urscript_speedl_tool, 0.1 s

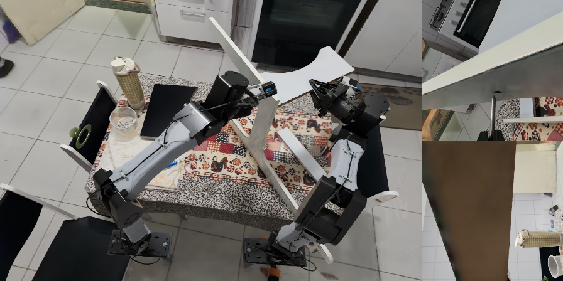R 307 578 520, -62 -3 78, -5 100 1, 14. L 100 562 486, 44 42 80, 40 71 -59, 6. Camera 925, 1 87 49, 100 -1 0

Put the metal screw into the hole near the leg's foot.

speedl(in_tool([0.000, 0.000, 0.000, 0.00, 0.00, 0.00]), a=5) # right
rq_move(232) # right
speedl(in_tool([0.008, 0.000, 0.017, 0.00, 0.00, 0.00]), a=5) # left
rq_move(255) # left
